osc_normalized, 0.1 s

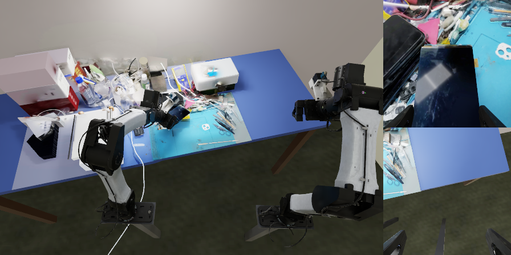R 280 -347 307, 47 2 -88, 3 -100 -1, 95. L 422 161 82, 48 -43 -76, -67 -74 -1, 74. Camera -173 27 910, 54 4 -84, 3 -100 -2

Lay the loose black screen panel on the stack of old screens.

[0.000, 0.000, 0.000, 0.000, 0.000, 0.000, -1.00, 0.062, 0.049, -0.001, 0.000, 0.001, 0.092, -0.44]
